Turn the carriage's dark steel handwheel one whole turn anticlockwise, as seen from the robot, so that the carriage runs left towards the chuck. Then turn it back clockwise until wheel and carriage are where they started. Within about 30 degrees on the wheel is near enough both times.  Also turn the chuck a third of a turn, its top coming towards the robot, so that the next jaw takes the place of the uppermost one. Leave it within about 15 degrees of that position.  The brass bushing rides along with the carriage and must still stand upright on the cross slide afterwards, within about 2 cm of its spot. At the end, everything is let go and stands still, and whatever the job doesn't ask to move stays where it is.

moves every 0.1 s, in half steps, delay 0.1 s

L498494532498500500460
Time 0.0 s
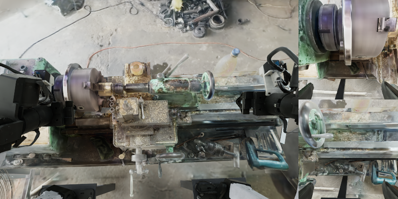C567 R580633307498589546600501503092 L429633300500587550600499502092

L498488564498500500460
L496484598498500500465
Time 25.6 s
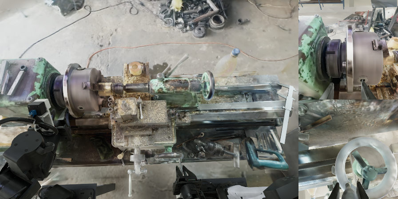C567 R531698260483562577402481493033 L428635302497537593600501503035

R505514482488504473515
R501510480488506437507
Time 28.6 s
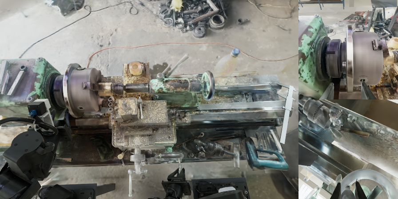C567 R531709257513570570402521497017 L428635302497537593600501503035

R454534499498498628490
R460520499499498604490
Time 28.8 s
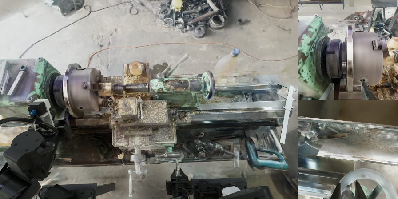C567 R528712257491571570401490497017 L428635302497537593600501503035

R468510500499500580490
R482502501501498544514
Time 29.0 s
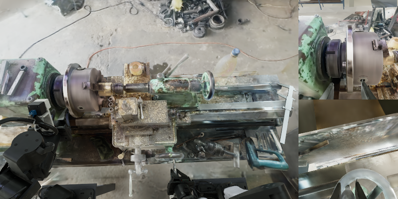C567 R524714257470565570408461497018 L428635302497537593600501503035

R494500502501498518500
R504498502501498480524
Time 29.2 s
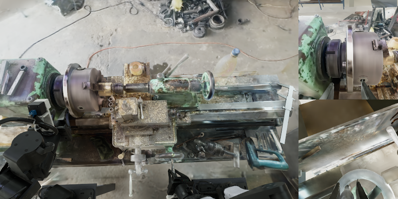C567 R522714257467564569410456497029 L428635302497537593600501503035

R514500505505498454515
R504498502503498420507
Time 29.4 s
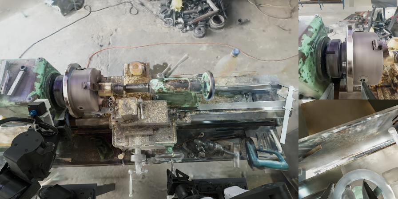C567 R526714257476567570405471495043 L428635302497537593600501503035

R494496500503500398500
R494498498499500384500
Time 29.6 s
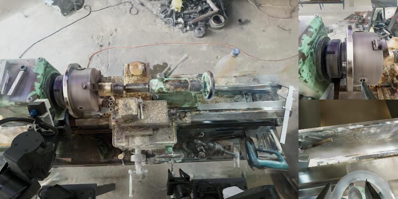C567 R527713258499569572400503496044 L428635302497537593600501503035

R494502498498500382500
R498502498498502378500
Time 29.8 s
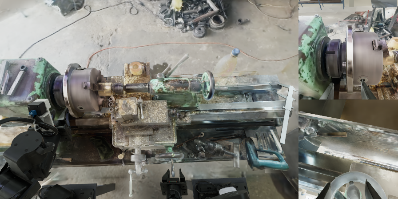C567 R527711257525563574408540497044 L428635302497537593600501503035

R502502500498502376500
R502506500496502400500
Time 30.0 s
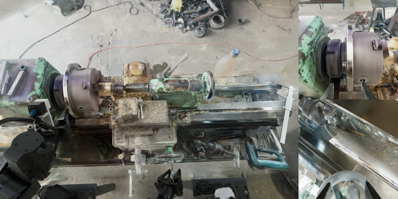C567 R527710257548547574431572499044 L428635302497537593600501503035

R502508502495504422500
R502504502495502456466
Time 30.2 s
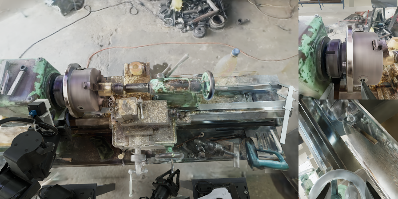C567 R527711257559531574454589499035 L428635302497537593600501503035

R502506504493502480466
R494504504493502514484
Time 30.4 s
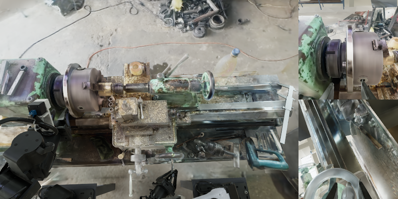C567 R527711257560530574457590499017 L428635302497537593600501503035

R484508503494502536494
R468508504491502576494
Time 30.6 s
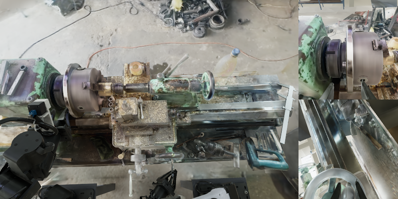C567 R526711257559533574452588499017 L428635302497537593600501503035

R454508503491500606494
R448498503492500620490
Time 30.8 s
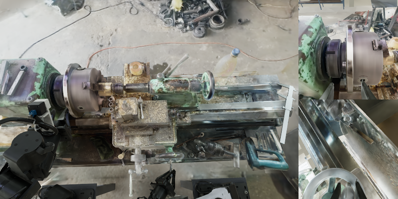C567 R523713256546551573428570496017 L428635302497537593600501503035

R448490503494502620490
R452480505496502620504
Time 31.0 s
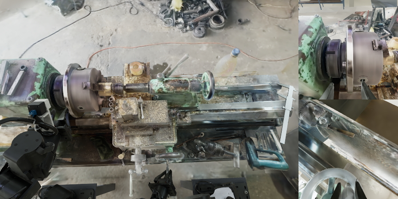C567 R518713256524566571408539495017 L428635302497537593600501503035

R456472505496502620500
R461462508496504622490
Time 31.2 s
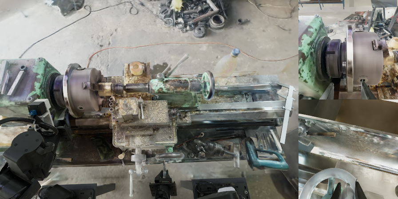C567 R514711256499572570400505494017 L428635302497537593600501503035

R467454508496506622490
R478448507496506622504
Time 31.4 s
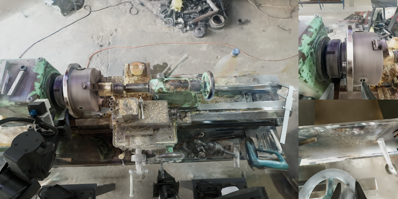C567 R510708256466565568409460493017 L428635302497537593600501503035

R486444507496506622500
R495450508495508602490
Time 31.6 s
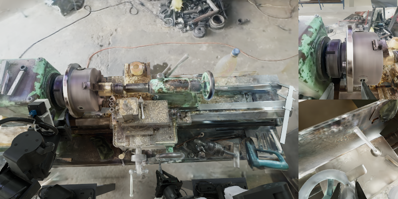C567 R508705256449553568423436493017 L428635302497537593600501503035

R503456508495508578490
R505470508497508546514
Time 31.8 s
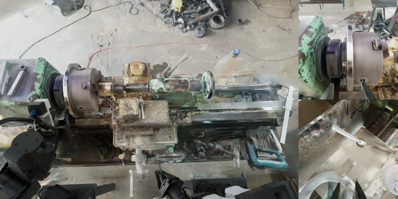C567 R507702256438541567441419495017 L428635302497537593600501503035

R507482510499508522500
R507486508501506510540
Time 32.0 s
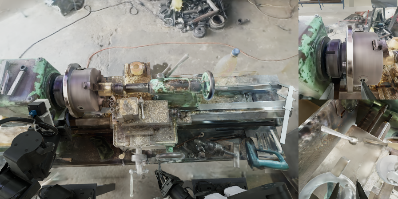C567 R507700256435537567447415496029 L428635302497537593600501503035

R511492509502506506533
R511492509502506506517
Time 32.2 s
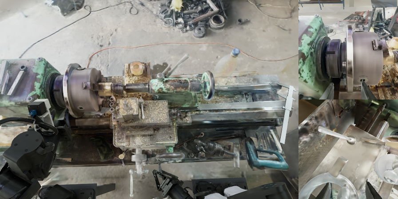C567 R507700256435537567448415496060 L428635302497537593600501503035

R511494509502506504500
R512496507
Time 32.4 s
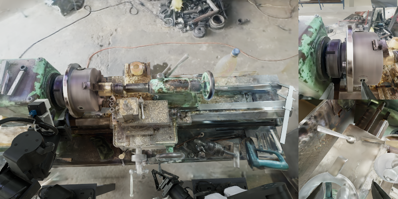C567 R507700256436536568448414497062 L428635302497537593600501503035

R508496505
R504496502
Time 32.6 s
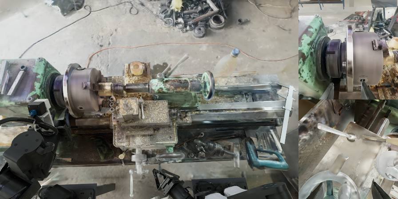C567 R508700257436536569449414497062 L428635302497537593600501503035

hold
hold
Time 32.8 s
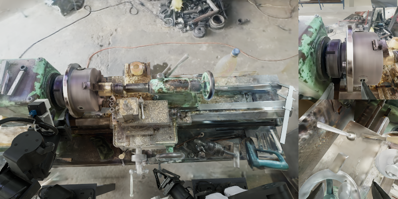C567 R508700257437535569449414497062 L428635302497537593600501503035

R501500484500498494500
R504500468501498486500
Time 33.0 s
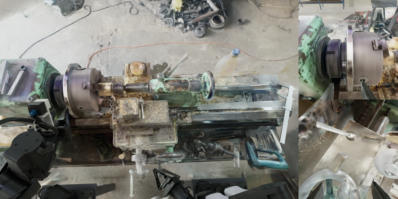C567 R509701256437537569446416496062 L428635302497537593600501503035

R499486454499500484500
R488468443495506492500
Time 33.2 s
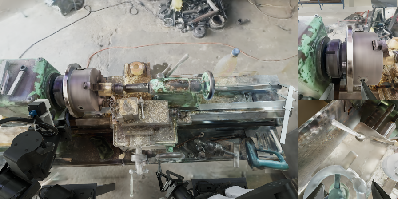C567 R513703254442543569434426491062 L428635302497537593600501503035

R489456445490508495500
R495456450486510497500
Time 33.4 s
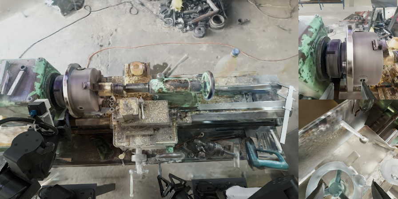C567 R515701250446547570427433489062 L428635302497537593600501503035

R505454460486510497500
R512456467486510493500
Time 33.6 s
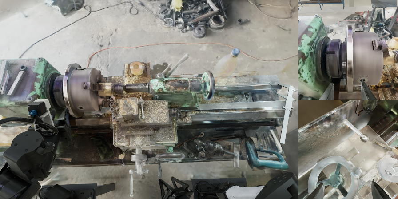C567 R518697247451550571421439489062 L428635302497537593600501503035

R516460475484508499500
R515464479482508505500
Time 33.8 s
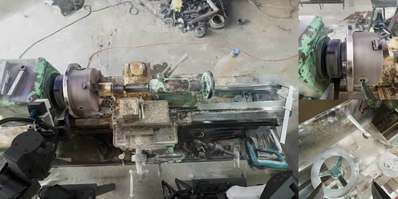C567 R520694247454552572419442490062 L428635302497537593600501503035

R505478482483506509500
R493488484488504507500
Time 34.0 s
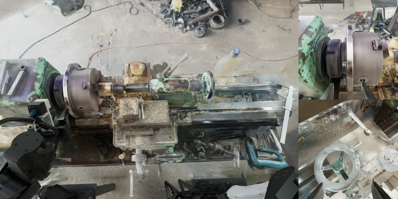C567 R522692246454553571420440493062 L428635302497537593600501503035

R489492485492502505500
R489492487494502504500
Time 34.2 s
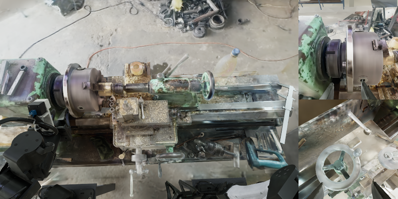C567 R522692246453554570421439494062 L428635302497537593600501503035

R489492489494502502500
R489492489
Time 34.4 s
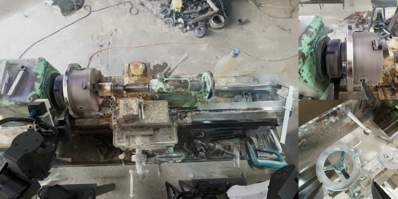C567 R521692245453554570421438495062 L428635302497537593600501503035

R493496492
R496500496
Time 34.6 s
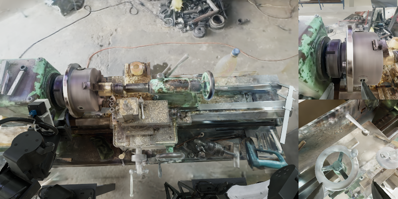C567 R520691244453555569422438496062 L428635302497537593600501503035

hold
hold
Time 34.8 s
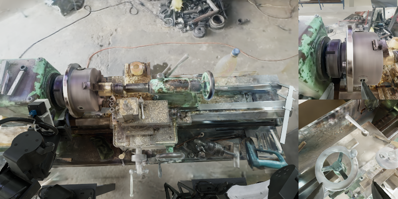C567 R520691244453555569422438496062 L428635302497537593600501503035

hold
hold
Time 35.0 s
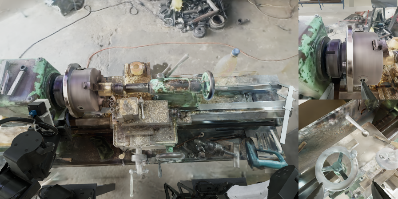C567 R520691244453555569422438496062 L428635302497537593600501503035

hold
hold
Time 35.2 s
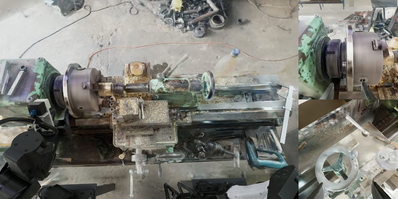C567 R520691244453555569421438496062 L428635302497537593600501503035

hold
hold
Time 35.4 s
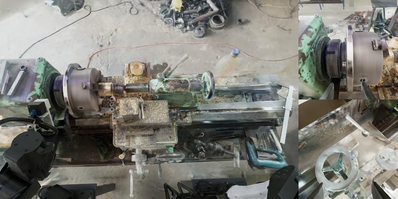C567 R520691244453555569421438496062 L428635302497537593600501503035

hold
hold
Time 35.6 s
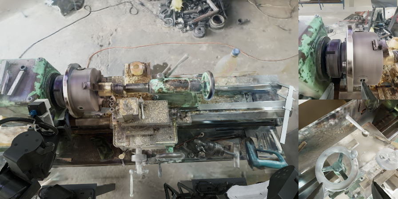C567 R520691244453555569421438496062 L428635302497537593600501503035

hold
hold
